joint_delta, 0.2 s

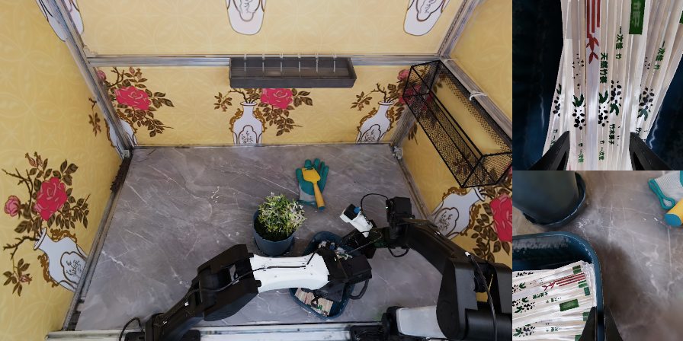R joints -7 79 38 -33 -40 -51, 262 -233 66, 30 61 -74, 79 -59 -16, 6. L joints -77 127 99 -53 -11 -55, 136 -136 29, 21 -10 -97, -35 -94 2, 57. Camera -137 62 882, 65 -2 -76, -3 -100 0

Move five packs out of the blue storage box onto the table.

R498507490491516503494 L500502503499506504484
